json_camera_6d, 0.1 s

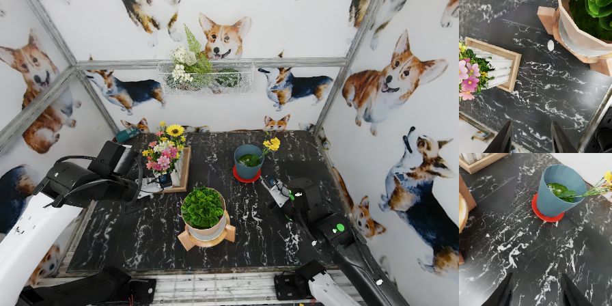R 150 154 638, -31 -5 95, 75 -62 21, 50. L -244 129 582, 20 31 93, 31 88 -36, 40. Camera 794, 0 -64 -77
{"right": {"position": [0.150, 0.154, 0.638], "rotation": [-0.578, -0.783, -0.230, 0.755, -0.620, 0.214], "gripper": 0.050}, "left": {"position": [-0.244, 0.129, 0.582], "rotation": [0.929, -0.363, -0.077, 0.314, 0.879, -0.358], "gripper": 0.040}}

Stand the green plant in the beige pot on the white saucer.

{"right": {"position": [0.150, 0.154, 0.638], "rotation": [-0.578, -0.783, -0.231, 0.755, -0.620, 0.212], "gripper": 0.050}, "left": {"position": [-0.248, 0.128, 0.585], "rotation": [0.929, -0.362, -0.074, 0.319, 0.887, -0.333], "gripper": 0.041}}
